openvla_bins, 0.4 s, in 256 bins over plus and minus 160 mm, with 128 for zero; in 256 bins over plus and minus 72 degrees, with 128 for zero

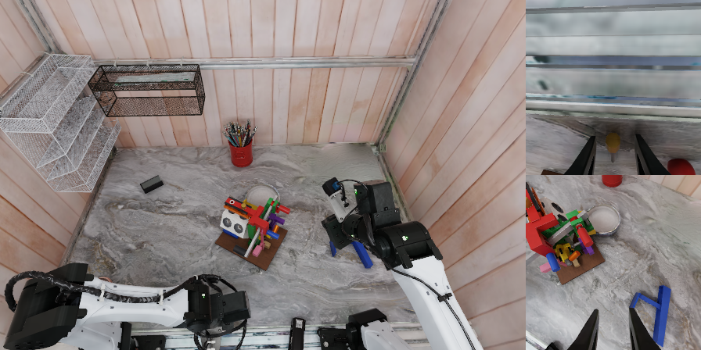R 168 116 700, -33 2 94, 86 -40 31, 26. L -116 390 768, 7 49 87, -100 6 5, 35. Camera 858, -1 -63 -77

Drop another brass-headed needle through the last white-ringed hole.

128 128 128 128 128 128 63 127 127 127 128 127 128 0
